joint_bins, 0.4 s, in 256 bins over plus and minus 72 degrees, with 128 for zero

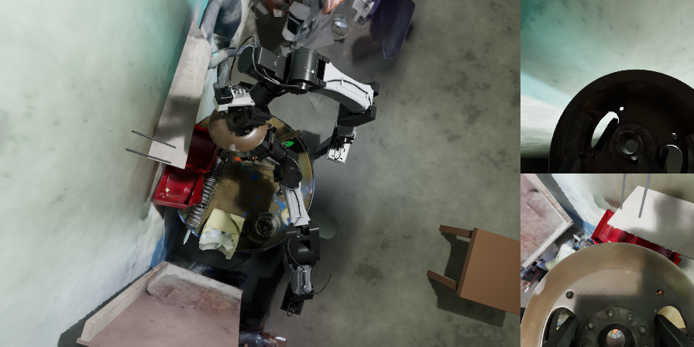R joints 8 103 141 -86 -32 -13, 369 -163 407, 47 61 -64, 62 -74 -25, 58. L joints -65 132 94 83 -43 -112, 343 -160 340, 84 -20 51, -10 86 50, 45. Camera 253 -5 1177, 2 -5 -100, -96 -30 0

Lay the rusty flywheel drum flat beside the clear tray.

128 128 129 127 128 128 47 130 142 156 131 127 129 123
